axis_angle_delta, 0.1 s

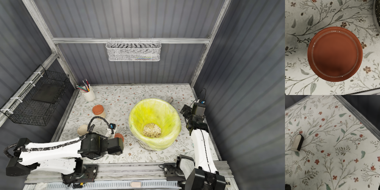R 304 -408 196, 74 -30 -60, -50 -84 -20, 94. L 113 98 164, 45 -9 -89, -22 -98 -2, 94. Camera -130 -71 883, 65 -1 -76, -2 -100 0

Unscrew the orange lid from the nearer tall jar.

right position: 0.0 0.0 0.0
left position: 0.2 -0.4 -0.6; rotation: -0.92 -0.09 -0.38 1.0; gripper: 9.4
